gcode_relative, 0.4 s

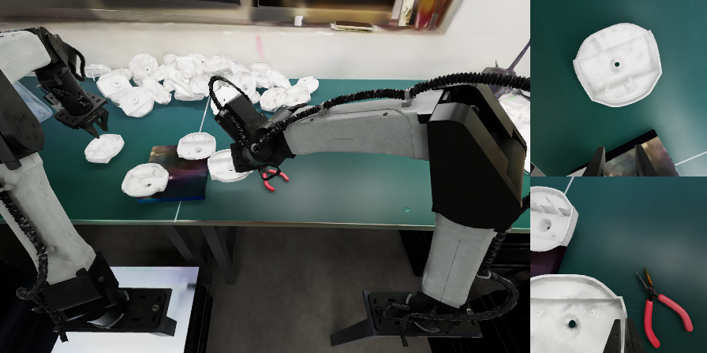R 333 46 107, 58 20 -79, 30 -95 -2, 5. L 413 465 122, 14 8 -99, 91 -40 10, 25. Camera -86 3 563, 62 1 -79, 1 -100 0

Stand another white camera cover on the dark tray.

T1 G91 G1 X-4.5 Y46.6 Z-0.5 A0.0 B0.0 C2.2 S0.0
T2 G91 G1 X-1.9 Y21.5 Z-2.2 A-1.9 B2.1 C6.7 S25.6
